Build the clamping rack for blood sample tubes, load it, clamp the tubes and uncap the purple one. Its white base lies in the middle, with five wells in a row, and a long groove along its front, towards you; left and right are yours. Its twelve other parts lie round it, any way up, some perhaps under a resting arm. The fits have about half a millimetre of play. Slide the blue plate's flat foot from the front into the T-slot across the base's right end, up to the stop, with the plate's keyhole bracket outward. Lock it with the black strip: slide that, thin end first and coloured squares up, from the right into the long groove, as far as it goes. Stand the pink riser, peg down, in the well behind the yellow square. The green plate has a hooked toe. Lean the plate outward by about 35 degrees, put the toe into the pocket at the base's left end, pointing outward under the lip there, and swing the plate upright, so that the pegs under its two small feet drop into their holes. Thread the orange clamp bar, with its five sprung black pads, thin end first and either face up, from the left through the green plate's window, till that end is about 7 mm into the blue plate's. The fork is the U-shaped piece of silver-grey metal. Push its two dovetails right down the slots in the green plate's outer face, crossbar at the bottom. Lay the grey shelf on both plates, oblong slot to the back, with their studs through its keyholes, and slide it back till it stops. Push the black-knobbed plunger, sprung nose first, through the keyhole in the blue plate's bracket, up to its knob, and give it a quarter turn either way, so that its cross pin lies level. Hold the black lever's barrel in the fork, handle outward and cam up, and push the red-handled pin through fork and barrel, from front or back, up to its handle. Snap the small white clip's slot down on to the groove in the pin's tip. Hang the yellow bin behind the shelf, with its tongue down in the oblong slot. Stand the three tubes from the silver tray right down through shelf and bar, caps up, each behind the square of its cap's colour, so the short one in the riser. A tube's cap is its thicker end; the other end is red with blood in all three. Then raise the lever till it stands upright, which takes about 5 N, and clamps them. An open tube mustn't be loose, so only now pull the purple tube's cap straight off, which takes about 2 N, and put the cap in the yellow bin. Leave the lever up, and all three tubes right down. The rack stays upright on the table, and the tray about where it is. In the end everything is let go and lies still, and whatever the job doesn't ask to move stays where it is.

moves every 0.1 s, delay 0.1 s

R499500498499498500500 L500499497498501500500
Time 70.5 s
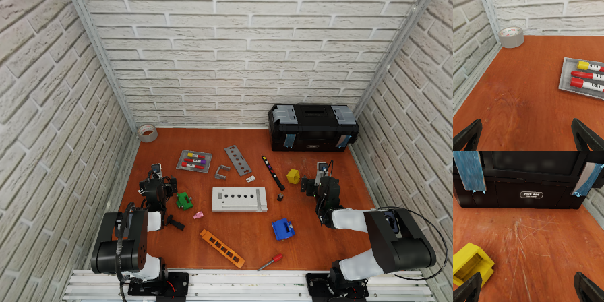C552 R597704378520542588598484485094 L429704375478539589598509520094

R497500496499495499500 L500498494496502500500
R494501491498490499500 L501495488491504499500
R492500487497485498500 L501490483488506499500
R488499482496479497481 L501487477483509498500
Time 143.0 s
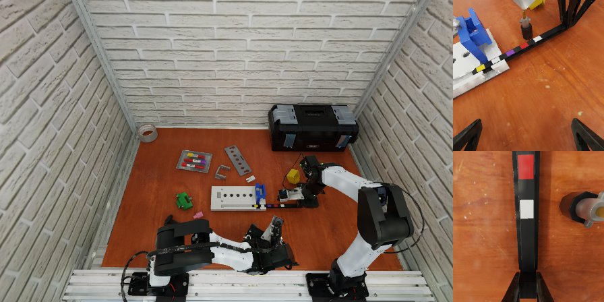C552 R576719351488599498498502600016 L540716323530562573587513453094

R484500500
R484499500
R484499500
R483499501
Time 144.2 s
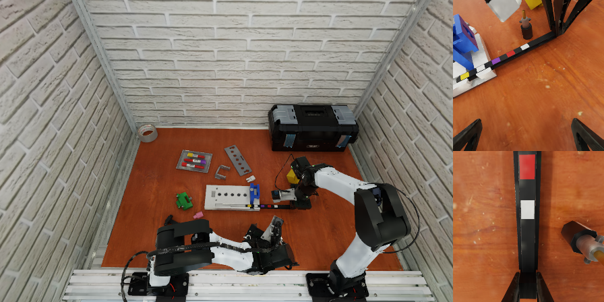C552 R569719350488599498501502600016 L540716323530562573587513453094

R481499504501497503500
R480499505501497503500
R481499505501497503500
R480499506501497503500
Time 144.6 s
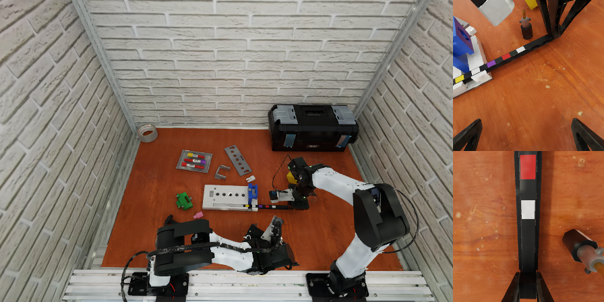C552 R566719350488599498501502600016 L540716323530562573587513453094

R480499506501497503500
R480499506501497503500
R480499506501497503500
R480499506501497503500
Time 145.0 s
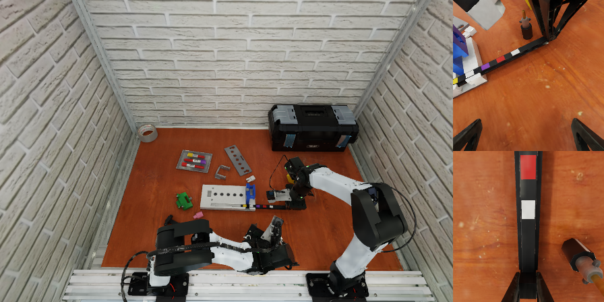C552 R564719350488599498501502600016 L540716323530562573587513453094

R481499506501496503500
R480499506501496503500
R479499506501496503500
R480499506501497503500
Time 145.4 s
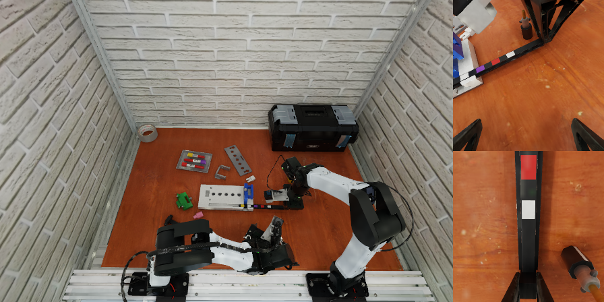C552 R561719350488599497501503600016 L540716323530562573587513453094

R479499506502497503500
R479499506502497503500
R480499506502497503500
R479499507502496503500
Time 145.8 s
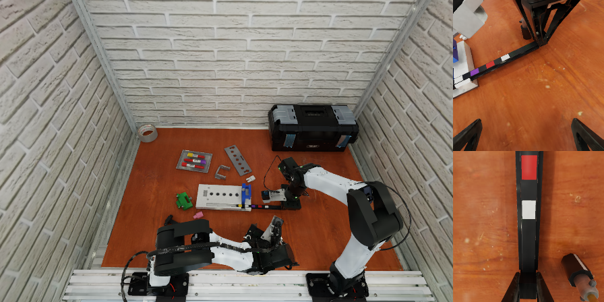C552 R559719349488599497501503600016 L540716323530562573587513453094

R479499507502496503500
R479499507502496503500
R479499507502496503500
R479499507502496503500
